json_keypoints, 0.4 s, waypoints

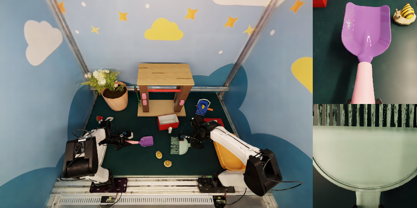R 213 -191 95, 4 13 -99, 99 -10 3, 22. L 233 208 71, 11 -78 -61, -99 -15 1, 22. Camera -105 57 884, 64 -2 -77, 0 -100 2
{"right": {"points": [207.5, -206.7, 214.0, 192.1, -189.0, 94.5, 233.4, -193.2, 95.8]}, "left": {"points": [219.6, 301.8, 144.4, 212.2, 204.8, 71.1, 254.0, 211.0, 70.8]}}

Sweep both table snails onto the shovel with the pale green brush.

{"right": {"points": [227.6, -182.8, 217.5, 217.2, -170.6, 98.0, 241.9, -168.9, 98.6]}, "left": {"points": [219.7, 301.8, 144.5, 221.2, 206.1, 71.2, 245.3, 209.7, 71.0]}}
